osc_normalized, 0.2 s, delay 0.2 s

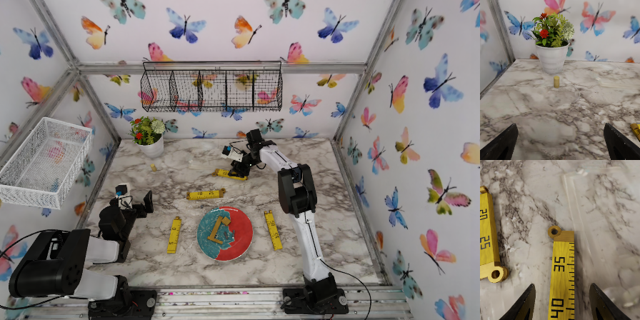R 506 -34 52, 13 67 -73, 98 -22 -3, 55. L 345 320 116, 97 1 -23, 2 -100 4, 93. Camera -121 -63 884, 63 -1 -77, -1 -100 0

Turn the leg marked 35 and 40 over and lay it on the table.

[0.010, 0.004, -0.028, 0.004, -0.007, 0.000, -0.16, 0.000, 0.000, 0.000, 0.000, 0.000, 0.000, -1.00]
